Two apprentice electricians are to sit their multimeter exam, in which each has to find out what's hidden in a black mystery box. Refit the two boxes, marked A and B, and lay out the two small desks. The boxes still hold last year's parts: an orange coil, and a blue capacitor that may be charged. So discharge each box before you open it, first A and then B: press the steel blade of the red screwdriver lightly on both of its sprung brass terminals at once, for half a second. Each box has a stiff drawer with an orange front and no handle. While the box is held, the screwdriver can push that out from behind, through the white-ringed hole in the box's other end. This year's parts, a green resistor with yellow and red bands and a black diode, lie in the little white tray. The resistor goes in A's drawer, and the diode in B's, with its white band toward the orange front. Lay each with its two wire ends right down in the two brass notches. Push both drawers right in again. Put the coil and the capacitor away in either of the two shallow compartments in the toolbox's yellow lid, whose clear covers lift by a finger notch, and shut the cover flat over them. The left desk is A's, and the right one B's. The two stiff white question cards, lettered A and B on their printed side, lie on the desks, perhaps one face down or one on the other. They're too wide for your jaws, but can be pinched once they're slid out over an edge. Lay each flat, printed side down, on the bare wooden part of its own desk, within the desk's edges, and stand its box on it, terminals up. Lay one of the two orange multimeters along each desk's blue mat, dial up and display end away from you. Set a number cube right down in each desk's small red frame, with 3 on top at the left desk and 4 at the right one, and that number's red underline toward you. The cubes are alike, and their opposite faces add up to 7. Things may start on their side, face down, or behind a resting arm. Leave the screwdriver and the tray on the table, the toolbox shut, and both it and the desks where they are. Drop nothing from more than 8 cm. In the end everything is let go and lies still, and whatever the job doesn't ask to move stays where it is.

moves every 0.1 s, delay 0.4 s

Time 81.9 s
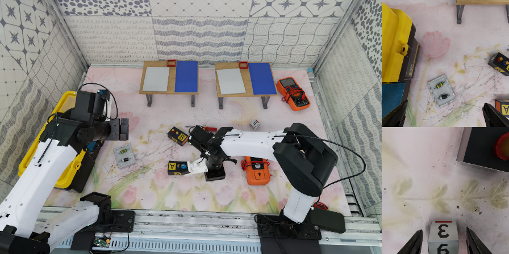C558 R517713330491600499481499598052 L435666353502583556600500497091

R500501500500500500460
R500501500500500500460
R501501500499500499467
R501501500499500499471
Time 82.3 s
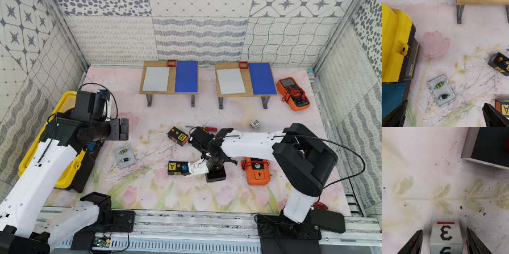C558 R517714329492600499481499598043 L435666353502583556600500497091

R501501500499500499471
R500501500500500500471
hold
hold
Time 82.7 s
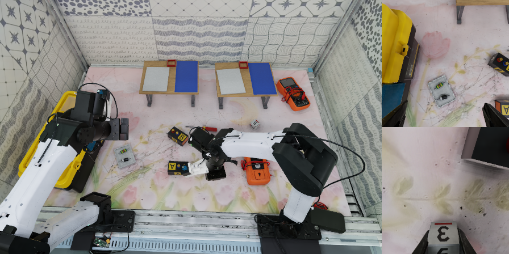C558 R517714330492600499480499598029 L435666353502582557600500497091

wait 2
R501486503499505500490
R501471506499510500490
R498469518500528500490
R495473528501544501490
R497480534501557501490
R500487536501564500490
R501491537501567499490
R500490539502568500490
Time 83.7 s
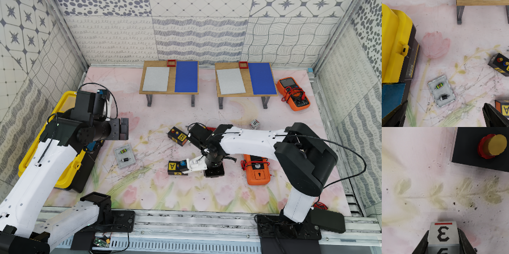C558 R515708334491600500503500600029 L435666353502582557600500497091

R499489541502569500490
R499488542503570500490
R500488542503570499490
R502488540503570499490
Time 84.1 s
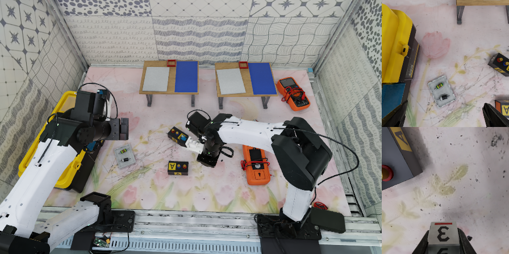C558 R514708342492600503553502585029 L435666353502582557600500497091

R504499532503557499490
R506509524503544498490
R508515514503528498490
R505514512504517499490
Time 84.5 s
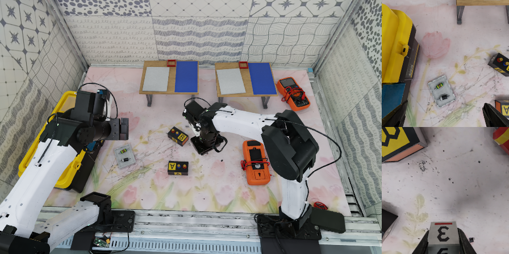C558 R511707354496600507596502529029 L435666353502582557600500497091

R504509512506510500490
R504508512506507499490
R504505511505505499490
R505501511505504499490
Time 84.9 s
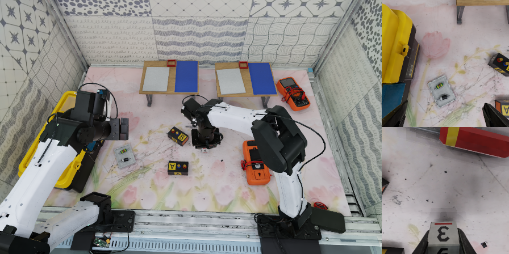C558 R512712356500600504600500505029 L435666353502582557600500497091

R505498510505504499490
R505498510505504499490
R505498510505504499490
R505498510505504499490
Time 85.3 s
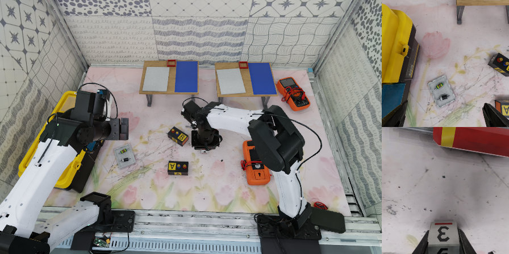C558 R511714356499600505600501502029 L435666353502582557600500497091

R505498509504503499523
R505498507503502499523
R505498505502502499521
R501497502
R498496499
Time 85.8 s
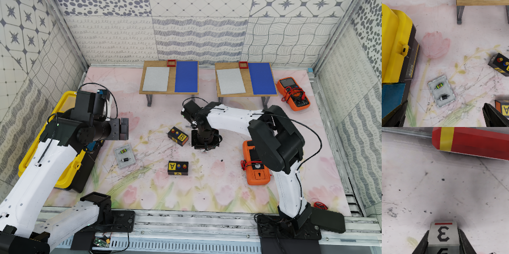C558 R512714358499600507600501500031 L435666353502582557600500497091

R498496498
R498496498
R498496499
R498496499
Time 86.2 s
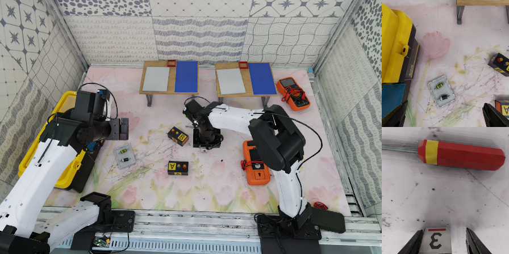C558 R513715359501600509600499498051 L435666353502582557600500497091

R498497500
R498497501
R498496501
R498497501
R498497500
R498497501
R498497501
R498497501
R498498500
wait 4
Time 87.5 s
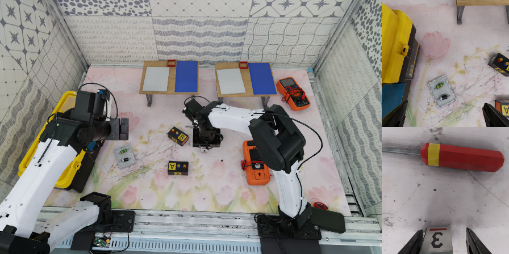C558 R513714360501600510600500498051 L435666353502582557600500497091

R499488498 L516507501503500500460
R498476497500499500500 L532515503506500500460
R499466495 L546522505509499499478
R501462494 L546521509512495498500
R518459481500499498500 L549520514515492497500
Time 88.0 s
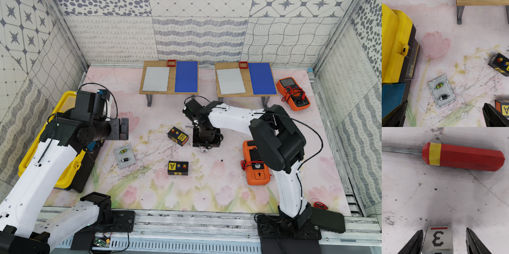C558 R513714359501600509600500498051 L436666353502582557600500497074

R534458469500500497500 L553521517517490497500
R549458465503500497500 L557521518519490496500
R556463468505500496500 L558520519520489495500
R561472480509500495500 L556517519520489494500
